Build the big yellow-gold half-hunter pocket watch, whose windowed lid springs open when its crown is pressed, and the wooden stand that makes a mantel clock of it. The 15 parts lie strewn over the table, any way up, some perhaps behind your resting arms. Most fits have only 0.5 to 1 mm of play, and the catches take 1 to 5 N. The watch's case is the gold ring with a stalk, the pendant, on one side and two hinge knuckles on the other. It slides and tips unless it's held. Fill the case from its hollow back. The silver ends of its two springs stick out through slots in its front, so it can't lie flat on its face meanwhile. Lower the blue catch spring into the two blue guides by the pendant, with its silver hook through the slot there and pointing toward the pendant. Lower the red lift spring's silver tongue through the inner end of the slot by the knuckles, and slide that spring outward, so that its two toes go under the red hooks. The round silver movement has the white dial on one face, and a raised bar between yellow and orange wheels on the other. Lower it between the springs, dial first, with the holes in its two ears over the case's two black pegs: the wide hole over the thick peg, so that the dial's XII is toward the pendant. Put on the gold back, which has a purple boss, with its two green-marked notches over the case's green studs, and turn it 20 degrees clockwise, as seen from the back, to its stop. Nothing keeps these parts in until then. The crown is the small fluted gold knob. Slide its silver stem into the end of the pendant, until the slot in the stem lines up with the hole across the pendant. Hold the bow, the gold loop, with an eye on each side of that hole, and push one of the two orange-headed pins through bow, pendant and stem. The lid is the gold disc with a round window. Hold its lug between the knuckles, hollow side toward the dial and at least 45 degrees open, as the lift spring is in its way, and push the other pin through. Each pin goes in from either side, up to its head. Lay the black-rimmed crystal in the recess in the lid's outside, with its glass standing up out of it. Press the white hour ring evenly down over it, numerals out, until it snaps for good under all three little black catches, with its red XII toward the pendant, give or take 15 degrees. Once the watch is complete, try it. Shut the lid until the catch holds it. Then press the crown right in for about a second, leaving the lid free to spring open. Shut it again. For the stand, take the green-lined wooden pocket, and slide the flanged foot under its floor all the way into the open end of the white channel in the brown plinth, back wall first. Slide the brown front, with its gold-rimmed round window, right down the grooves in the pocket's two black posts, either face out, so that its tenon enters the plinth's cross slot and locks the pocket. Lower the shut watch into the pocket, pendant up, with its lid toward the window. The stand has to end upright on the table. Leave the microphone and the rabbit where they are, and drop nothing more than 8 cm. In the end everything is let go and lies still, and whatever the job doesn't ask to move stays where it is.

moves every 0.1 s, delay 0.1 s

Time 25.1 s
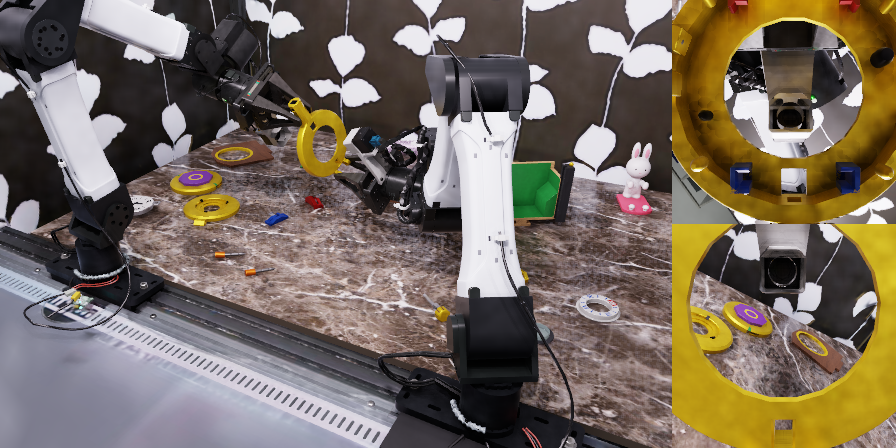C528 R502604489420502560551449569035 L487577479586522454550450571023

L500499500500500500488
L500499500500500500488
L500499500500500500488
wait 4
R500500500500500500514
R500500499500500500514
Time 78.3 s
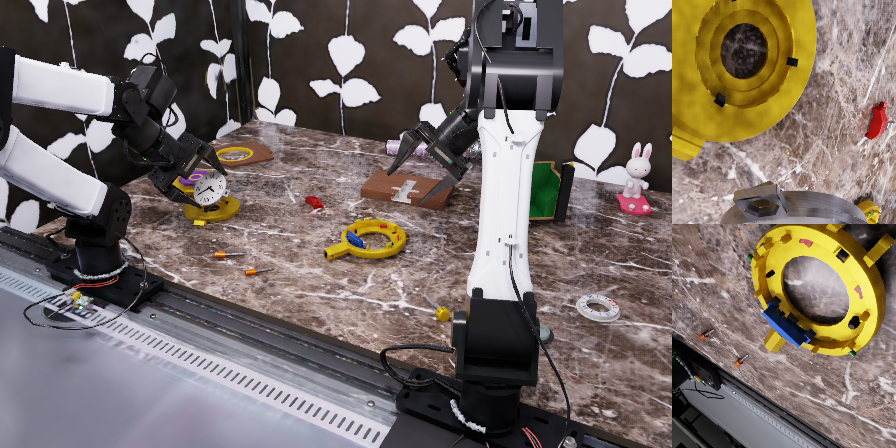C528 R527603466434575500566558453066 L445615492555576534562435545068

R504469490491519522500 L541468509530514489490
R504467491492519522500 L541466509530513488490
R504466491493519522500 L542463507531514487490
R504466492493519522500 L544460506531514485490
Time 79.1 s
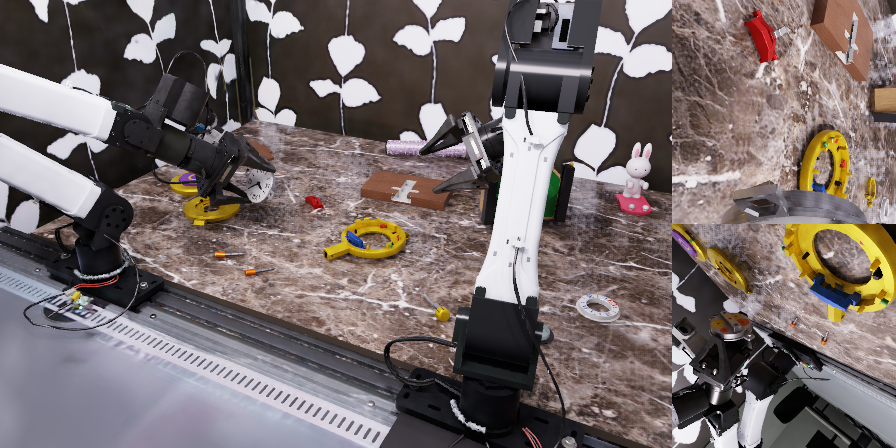C528 R535595465416550519521564426066 L469609484576556532560420494068

R505471492495515518500 L544454500532516482490
R503476491497511513500 L544453497532517481490
R500481493500507509500 L544451496532517480490
R497483494501504506500 L544451495531518480490
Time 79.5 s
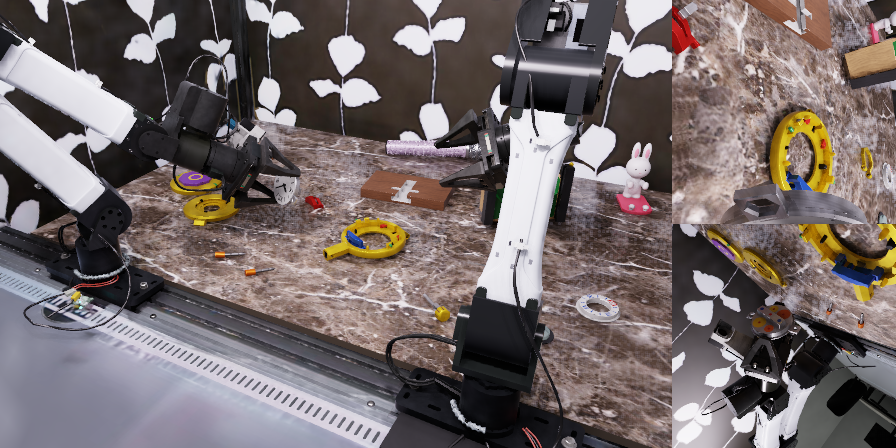C528 R539591463413540528502560420066 L480608480584548526554421470068

R496484496502503505500 L543451494530518480490
R496484497502502504500 L544448493530519479490
R496485496502502504500 L547443492530520478490
R496485496503502504500 L548440491530520477490
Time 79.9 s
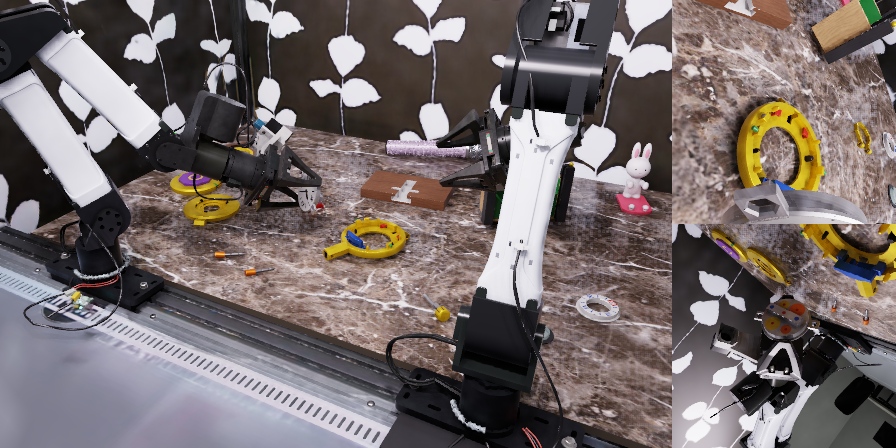C528 R539591463413539530499559419066 L490609476589542517545427449068

R497487497502502503500 L547442490530521477490
R498491498 L545446489529521478490
R500496499 L544449488528521479490
L543450487528521479490
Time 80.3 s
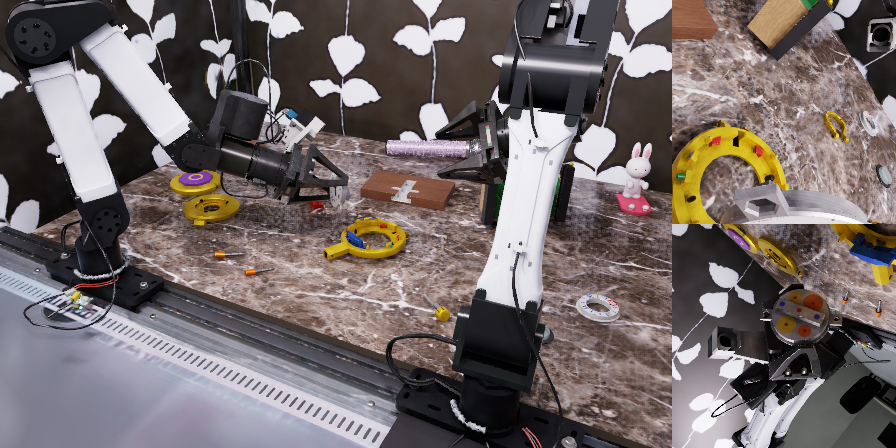C528 R538587462413536532496561421066 L502606473594535505528435430068

R500502499 L542451486528521479490
R500502499 L539453487526521480490
L529456490522516481490
L525457493519513482490
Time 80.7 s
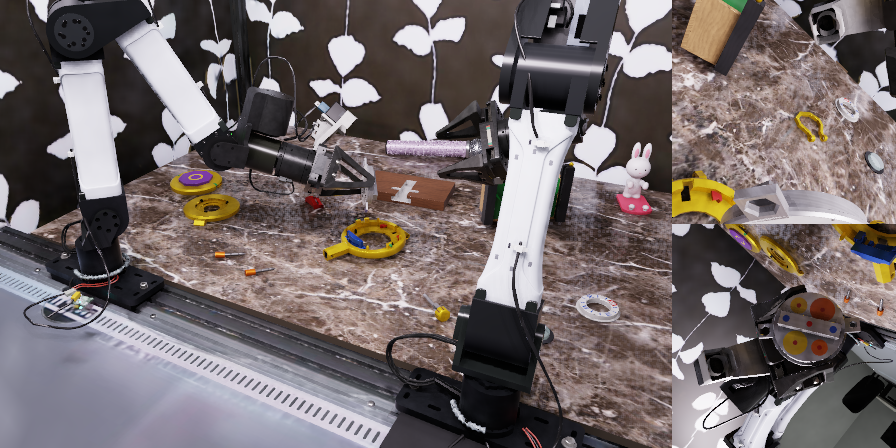C528 R538587462412536532496561421066 L514603469595529492509446416068

L522459494516511483490
L523460495515510483490
L521462496513509484490
L517465496512507485490
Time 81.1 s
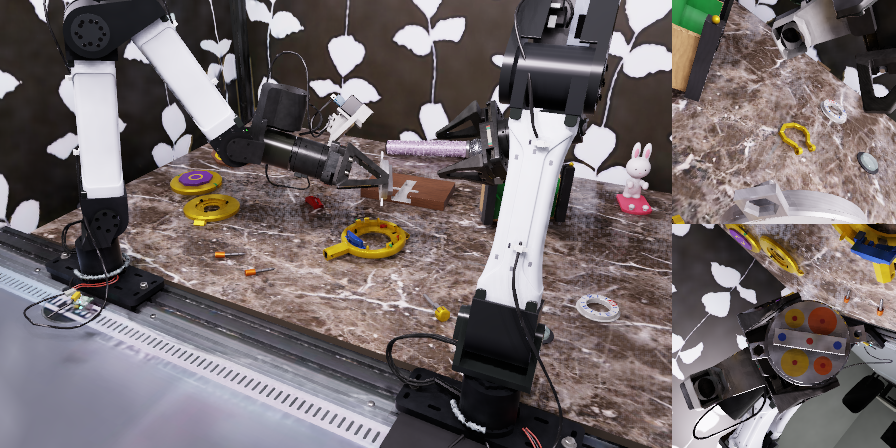C528 R538587462412536532496561421066 L520600467595526485499453412068

L515466497511507485490
L514466498511506486490
L514465498510506486490
L514465498510506486490
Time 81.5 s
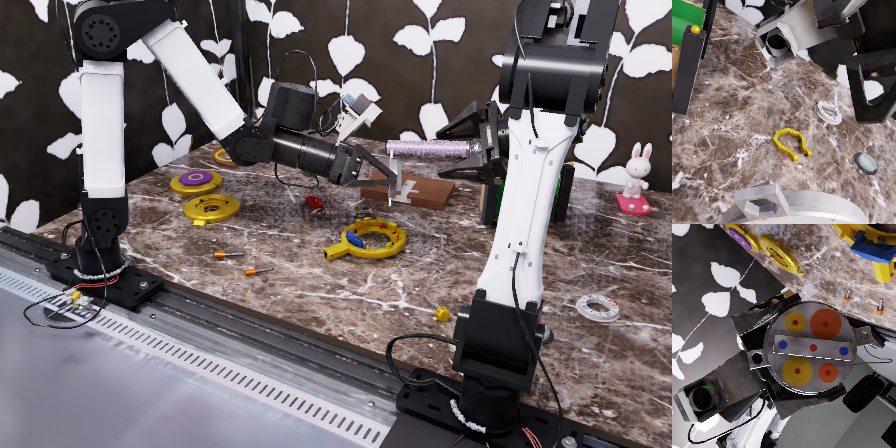C528 R538587462412536532496561421066 L523599466595525482494457410068

L511467498509505486490
L508471499508504487490
L506471499507503488490
L506470500507503488490
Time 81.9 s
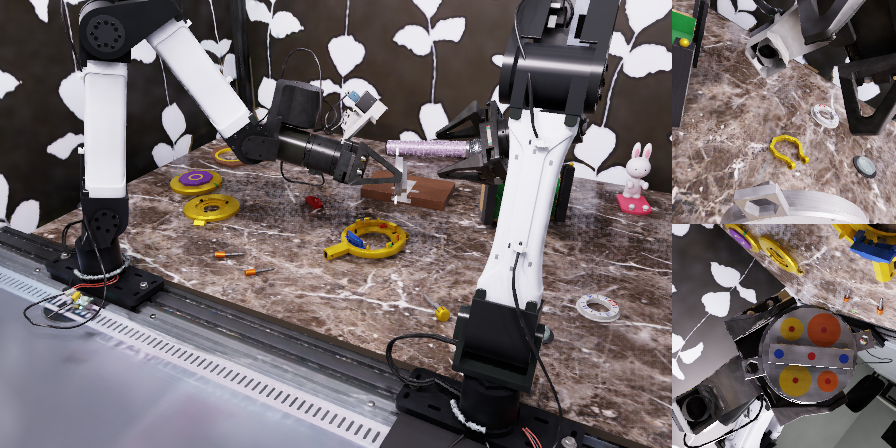C528 R538587462412536532495561421066 L525598466595524480491459409068

L506469500507503488490
L506469500507503487490
L505471501506502488490
L503475501505501490490
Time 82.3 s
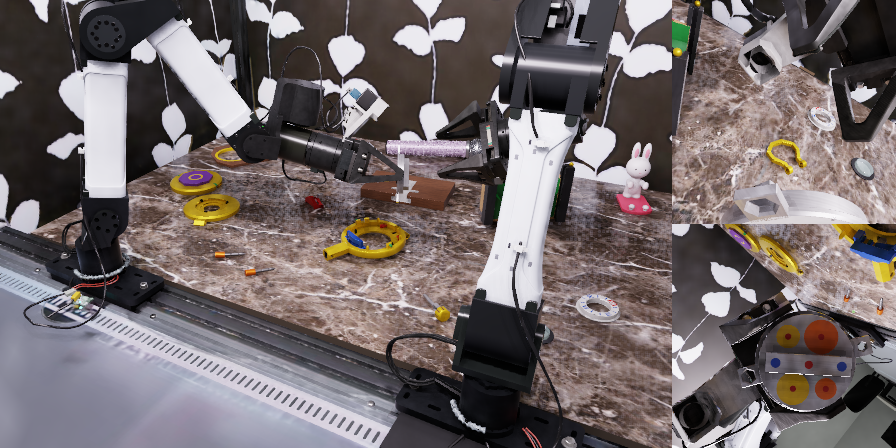C528 R538587462412536532495561421066 L526596466595522479488461409068

L502480502504500492490
L501484502503500494490
L500488502502500496490
L500492501
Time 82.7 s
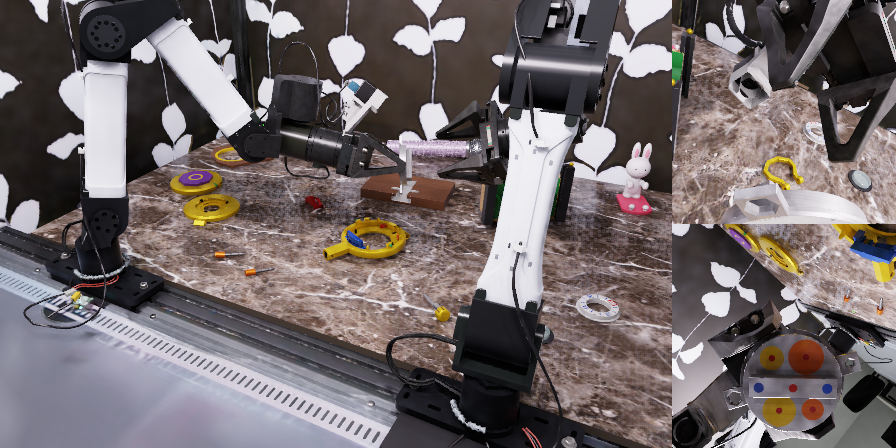C528 R538587462412536532495561421066 L526593466596516478485465407068

L499494500
L499497500
hold
L500502500
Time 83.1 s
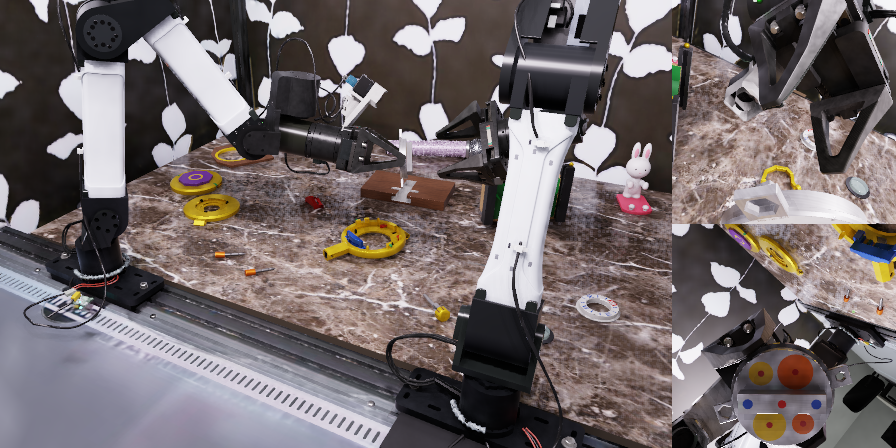C528 R538587462412536532496561421066 L526590465596514478484467407068

L500503500
L500504500
L500504500
L500503500
L500503501
L500503501
L500503500
L500503500
L500503500
L500502501
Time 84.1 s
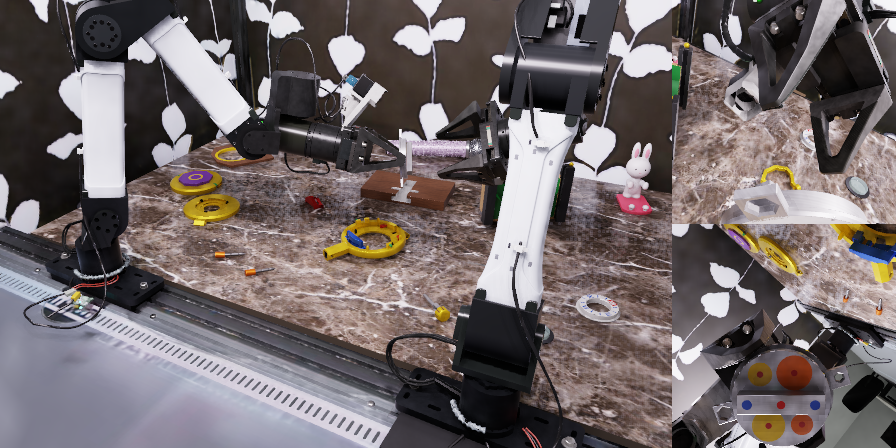C528 R538587462412536532496561421066 L526590465596515478484467407068

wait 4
R498501506501501500500
R496503511502502500500
R491504511
R484504508
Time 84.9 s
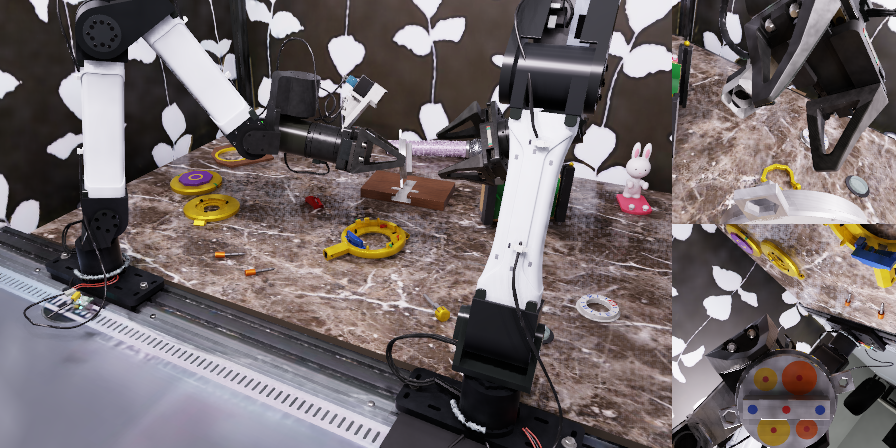C528 R538588463413536534495561421066 L526590465596515478484466407068

R484501504
R486495502502500501500
R489491502504500500500
R488491501504500500500
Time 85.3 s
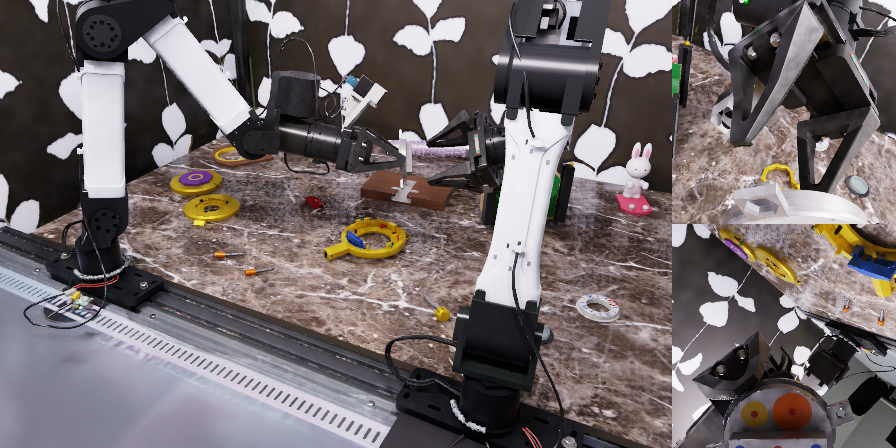C528 R535591465413537533495559419066 L526590465596515478484466407068

R487492500503500501500
R488492501503500501500
R490493502504500501500
R489493501504500501500
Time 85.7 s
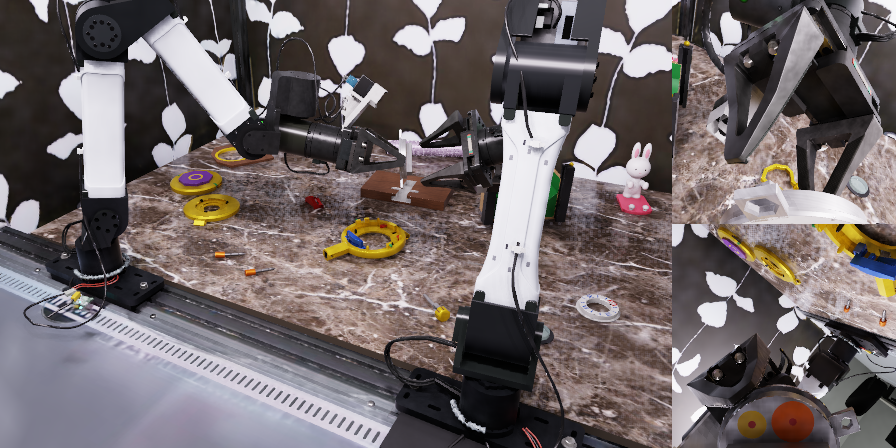C528 R532592465413537532495558419066 L526590465596515478484466407068

R488493499504500501500
R488492499504500501500
R490490499504500501500
R493489500504500501500
